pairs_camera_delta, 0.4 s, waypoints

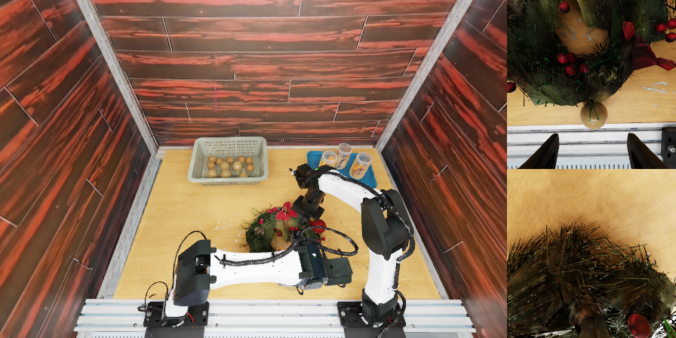R 184 201 903, -17 76 63, 79 49 -38, 0. L 126 315 719, 1 37 93, 100 2 -2, 66. Camera 892, -1 -64 -77

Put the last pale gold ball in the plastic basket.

R: position x=+8 y=+18 z=+22 rotation rx=-0.5 ry=+2.1 rz=-2.3 grip=+1 | L: position x=+4 y=+42 z=+40 rotation rx=+1.4 ry=-0.8 rz=-1.1 grip=+1
